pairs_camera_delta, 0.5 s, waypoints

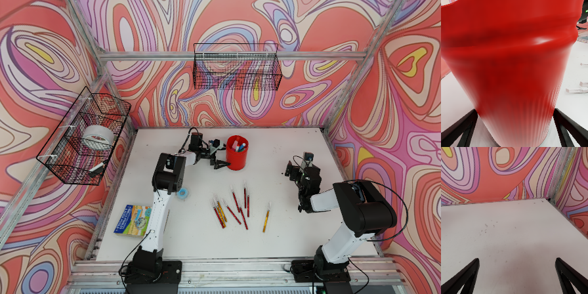R 374 81 943, 19 -54 82, 98 13 -14, 93. L 39 46 1035, 99 11 7, -5 81 -58, 93. Camera 881, 0 -63 -77

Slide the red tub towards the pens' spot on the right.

R: position x=-8 y=-3 z=-9 rotation rx=-3.9 ry=-1.3 rz=-1.9 grip=-17 | L: position x=+103 y=+22 z=-5 rotation rx=-4.4 ry=+0.5 rz=+1.8
